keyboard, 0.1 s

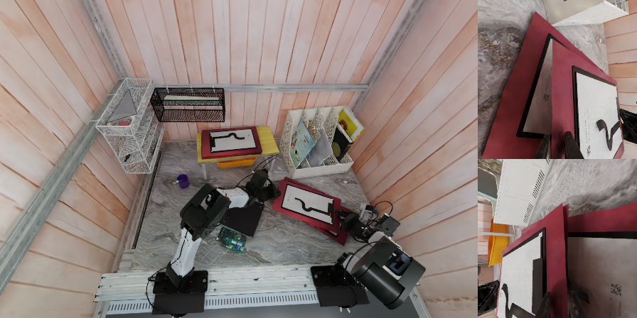R 460 827 352, -32 51 80, 50 81 -31, 16. L 201 826 452, 79 55 27, 60 -78 -17, 13. Camera 896, 1 78 63, 100 -2 0

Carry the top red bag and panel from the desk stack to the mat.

R> a11 w8 q2 x2 L> a13 w1 q1 x3
